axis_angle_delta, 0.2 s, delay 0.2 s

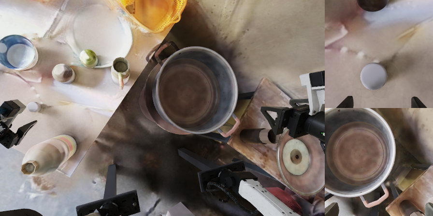R 275 -269 311, 44 3 -90, 2 -100 -2, 94. L 374 423 46, 37 -52 -77, -79 -61 3, 63. Camera 331 145 714, -1 -24 -97, -18 -96 24

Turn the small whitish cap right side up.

left position: 1.9 -0.9 -1.9; rotation: 0.61 -0.59 0.53 2.0; gripper: 6.2
